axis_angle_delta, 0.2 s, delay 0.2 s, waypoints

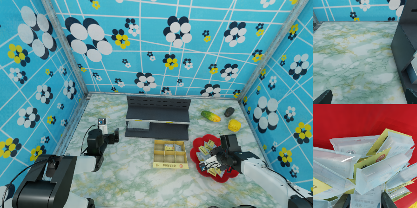R 274 -268 41, 42 6 -91, 80 45 40, 37. L 388 304 82, 92 2 -40, 3 -100 1, 93. Camera -51 45 797, 67 0 -74, 3 -100 3

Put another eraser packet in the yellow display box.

right position: -0.6 2.3 5.7; rotation: -0.05 0.65 -0.75 6.4; gripper: 3.3
left position: 0.0 0.0 0.0; rotation: -0.06 -0.69 -0.72 0.1
